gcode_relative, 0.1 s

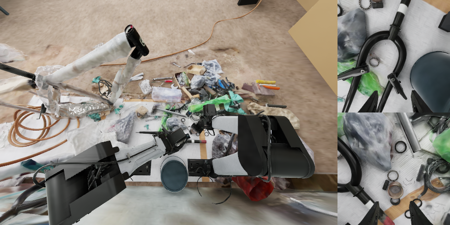R 254 -175 132, 16 22 -96, 75 -66 -2, 44. L 121 -21 162, 3 -22 -98, -93 -37 6, 49. Camera 94 1 799, 36 1 -93, 2 -100 -1

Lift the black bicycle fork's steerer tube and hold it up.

T1 G91 G1 X0.2 Y0.1 Z-12.5 A0.0 B0.0 C0.2 S43.7
T2 G91 G1 X-3.6 Y-3.9 Z-12.9 A0.0 B0.0 C0.0 S48.0
